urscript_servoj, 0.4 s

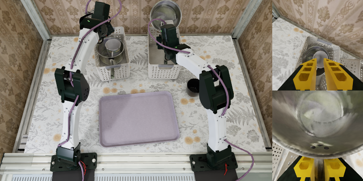R joints 19 124 99 -7 18 8, 585 -114 163, 86 3 -51, 6 -100 4, 11. L joints -18 134 140 -56 -14 -40, 583 194 210, 66 8 -75, 41 -87 27, 16. Camera -161 28 956, 48 0 -88, 0 -100 0
servoj([0.3317, 2.1723, 1.7357, -0.1204, 0.3129, 0.1444]) # right
rq_move(226) # right
servoj([-0.3133, 2.3321, 2.4382, -0.9745, -0.2416, -0.7030]) # left
rq_move(211) # left

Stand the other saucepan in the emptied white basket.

servoj([0.3372, 2.1454, 1.6731, -0.1214, 0.3124, 0.1560]) # right
rq_move(255) # right
rq_move(213) # left
